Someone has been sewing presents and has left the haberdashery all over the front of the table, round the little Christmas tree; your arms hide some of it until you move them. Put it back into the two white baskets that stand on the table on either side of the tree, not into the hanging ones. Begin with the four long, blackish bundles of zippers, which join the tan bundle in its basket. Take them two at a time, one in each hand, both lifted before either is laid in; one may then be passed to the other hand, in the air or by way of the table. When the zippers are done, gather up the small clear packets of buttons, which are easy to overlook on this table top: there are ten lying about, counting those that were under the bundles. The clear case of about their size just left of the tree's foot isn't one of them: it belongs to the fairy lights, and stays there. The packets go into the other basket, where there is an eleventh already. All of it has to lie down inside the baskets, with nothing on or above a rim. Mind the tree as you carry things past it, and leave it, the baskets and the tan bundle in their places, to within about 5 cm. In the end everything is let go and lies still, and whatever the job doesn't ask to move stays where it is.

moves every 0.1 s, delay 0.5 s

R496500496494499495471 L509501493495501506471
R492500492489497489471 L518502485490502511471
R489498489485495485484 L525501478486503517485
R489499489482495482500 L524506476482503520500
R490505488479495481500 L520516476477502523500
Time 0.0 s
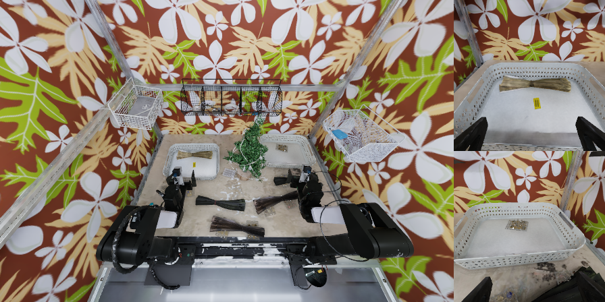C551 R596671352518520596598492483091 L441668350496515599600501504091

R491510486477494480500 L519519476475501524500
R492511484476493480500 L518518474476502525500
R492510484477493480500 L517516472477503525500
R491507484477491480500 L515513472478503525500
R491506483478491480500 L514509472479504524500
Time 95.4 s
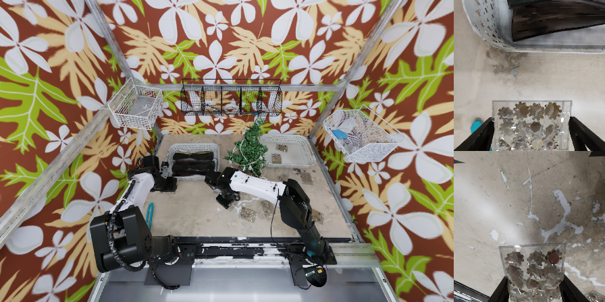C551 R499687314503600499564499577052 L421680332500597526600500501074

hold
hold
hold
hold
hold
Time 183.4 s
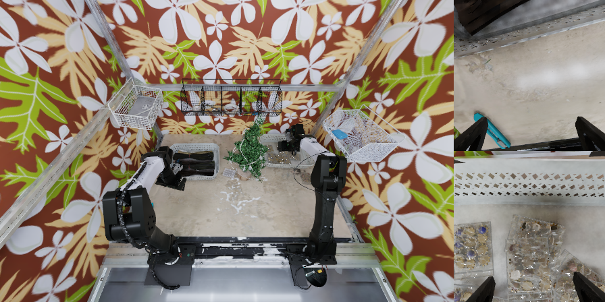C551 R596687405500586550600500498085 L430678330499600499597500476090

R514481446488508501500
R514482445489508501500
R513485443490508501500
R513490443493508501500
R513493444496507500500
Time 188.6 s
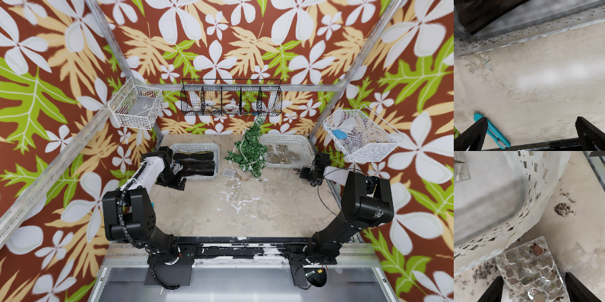C551 R621699356518591538589502454061 L430678330499600499597500476090

R495489491496500500490
R491469493496500501490
R488450496497499501490
R488435506
R489429513
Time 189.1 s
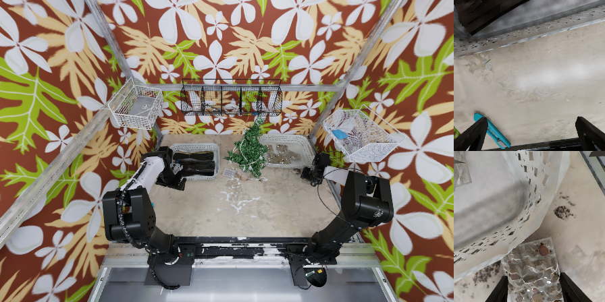C551 R621699356518591538589502454055 L430678330499600499597500476090

R492450507
R494473498
R496486494
R498487497
R499486500
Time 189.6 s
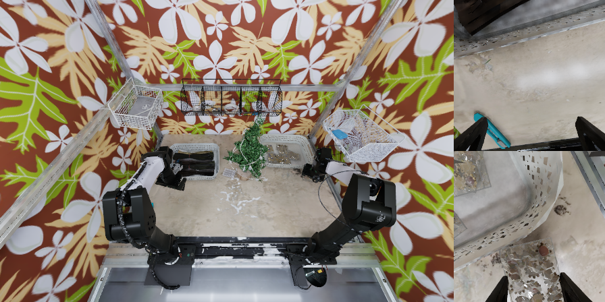C551 R619688357516592535589502455055 L430678330499600499597500476090

R500485503503500497490
R501486504503500497490
R502491504502501498490
R502497502
hold
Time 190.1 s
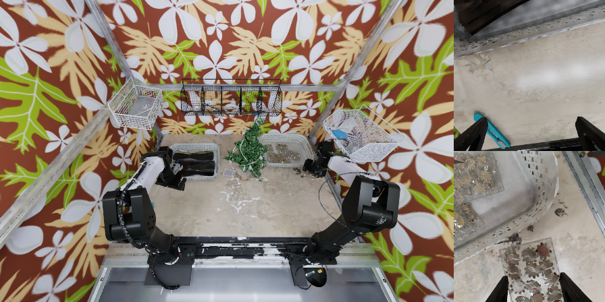C551 R617682357515593533589502455055 L430678330499600499597500476090

R500502500
R500502500
R500502500
R500502501
R500502501
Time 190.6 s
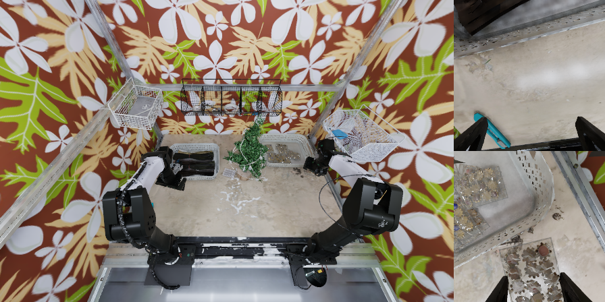C551 R617677358517592535589501455055 L430678330499600499597500476090

hold
R500502500
R500502500
R500502500
R500503500
R500502500
R500502500
R500502500
R499502500
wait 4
R497498512499497501490
R495495524498496501490
R493492534498494501490
R491492534498493501490
R487493530500490500490
R484494528502488500490
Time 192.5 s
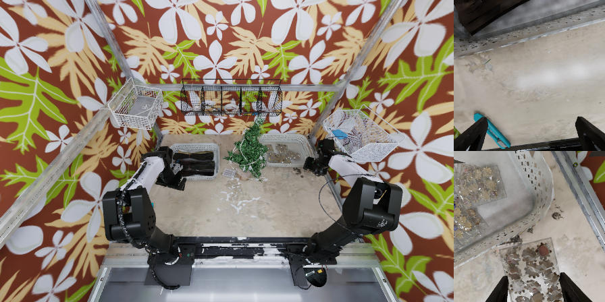C551 R617678358518592535589500454055 L430678330499600499597500476090

R480499528503487499490
R479502531505486499490
R479515527502487500490
R480524524500488500490
R485529525501490501490
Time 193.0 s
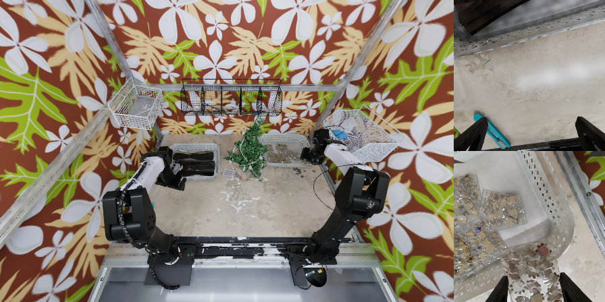C551 R615674373516591537592500460055 L430678330499600499597500476090

R488530526502491501490
R493529521502494501490
R496528517501495501490
R497524511501496501490
R497520509501497501490
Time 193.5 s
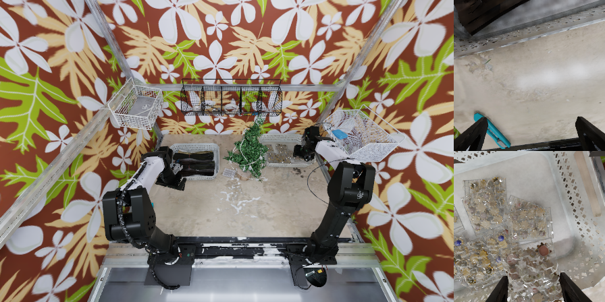C551 R608679382512591539596500472055 L430678330499600499597500476090

R497511507501497501517
R497509504500497501517
R497509502500497501514
R497506501
R497506501
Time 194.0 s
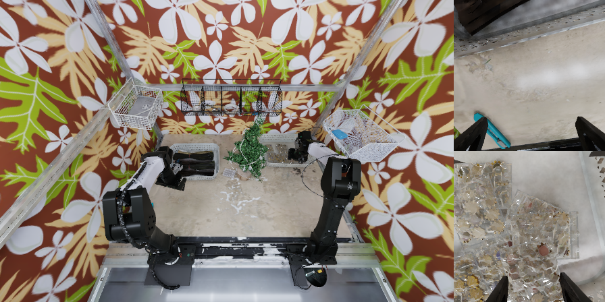C551 R606692387509592537597500477055 L430678330499600499597500476090

R497506499
R498492498501499500500
R499477497503499500500
R499461487499500500515
R500446477495500501515
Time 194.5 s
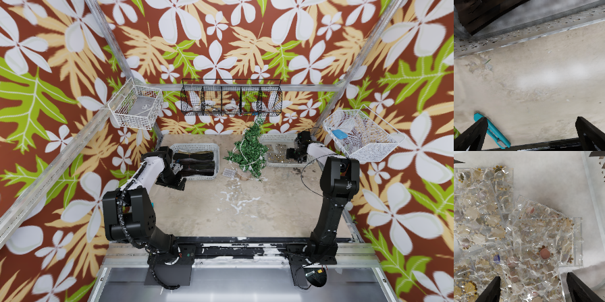C551 R606693389509592539597500477071 L430678330499600499597500476090

R501442465489500502508
R502443458486500503500
R503456448483500503500
R503468440480501503500
R506476437481501503500
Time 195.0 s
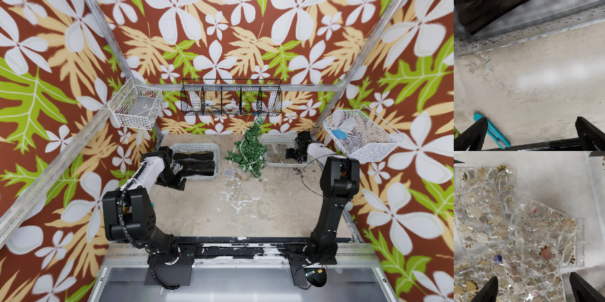C551 R605692388508592537598500479081 L430678330499600499597500476090

R508475438484502503500
R508474440488502502500
R506477438490501502500
R504482454493501501500
R504485459494501501500
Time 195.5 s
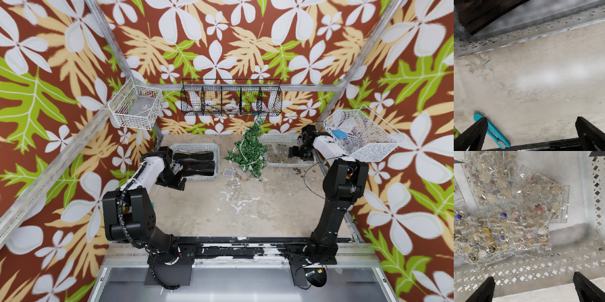C551 R604680376504598521598500481085 L430678330499600499597500476090

R504486464496501501500
R504488461495501501500
R505485469497502501500
R504485473
R504487475498501501500
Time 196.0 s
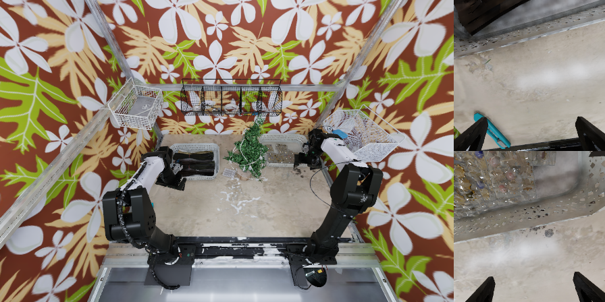C551 R605675358502600507598500480085 L430678330499600499597500476090

R503488474497501501500
R504487478
R503487478
R503487478498502500500
R503487478
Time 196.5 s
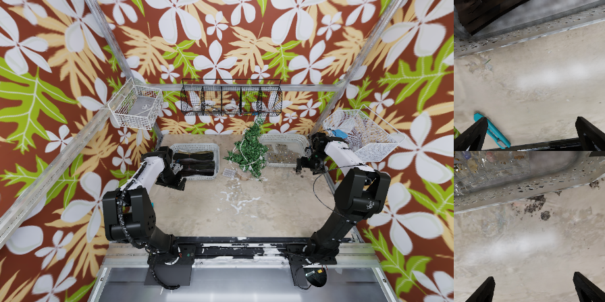C551 R606675350500600502598500480085 L430678330499600499597500476090

R503488478
R503489480
R503488484
R503488487
R503489487
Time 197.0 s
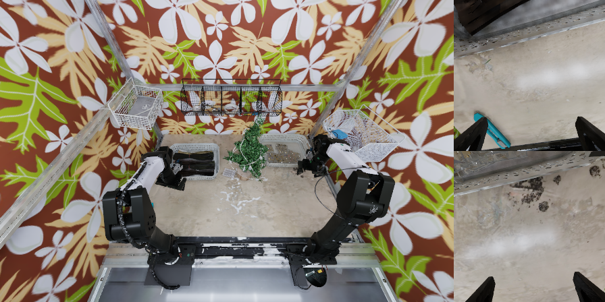C551 R606675346500600501598500481085 L430678330499600499597500476090

R503489487
R503489487
R503490489
R501494492
R500499495
R500502497
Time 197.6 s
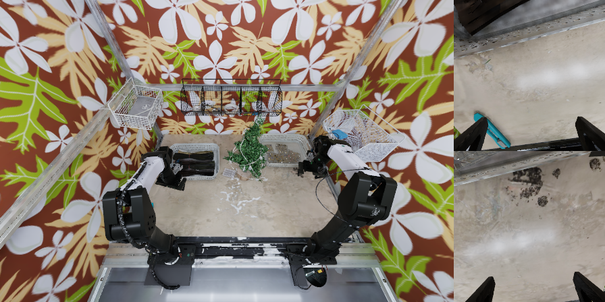C551 R606674344500600500598500480085 L430678330499600499597500476090

hold
hold
hold
hold
hold
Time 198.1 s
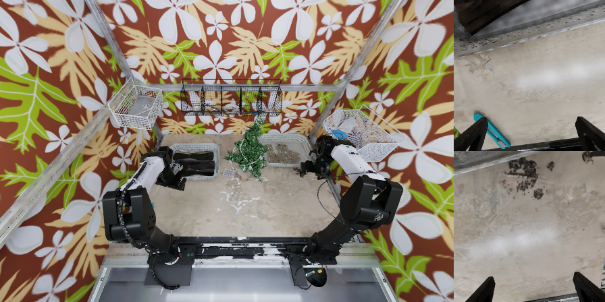C551 R607671341500600500598500479085 L430678330499600499597500476090

hold
hold
hold
hold
hold
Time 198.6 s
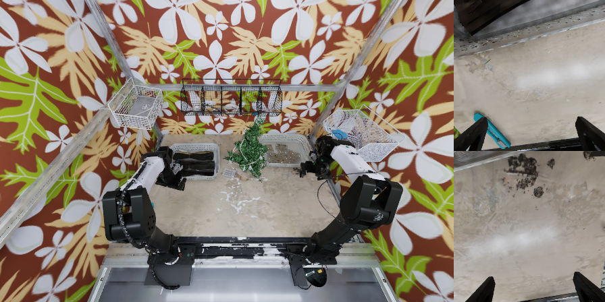C551 R607672340500600500598500479085 L430678330499600499597500476090

hold
hold
hold
hold
hold
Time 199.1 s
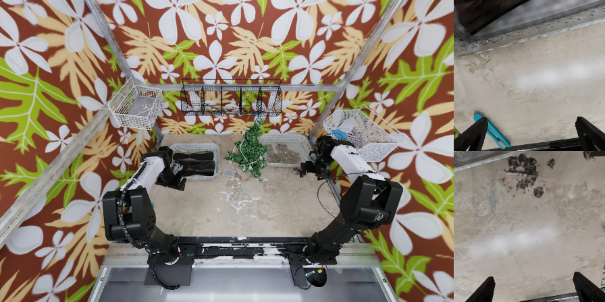C551 R607672340500600500598500479085 L430678330499600499597500476090

hold
hold
hold
hold
hold
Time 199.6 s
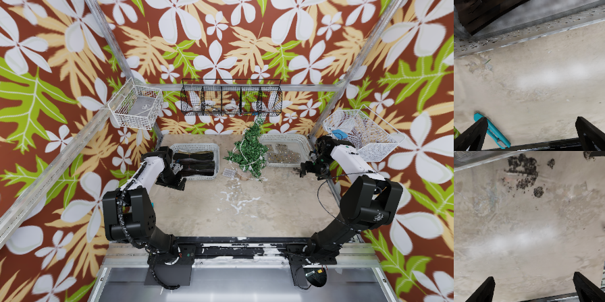C551 R607672340500600500598500479085 L430678330499600499597500476090

done
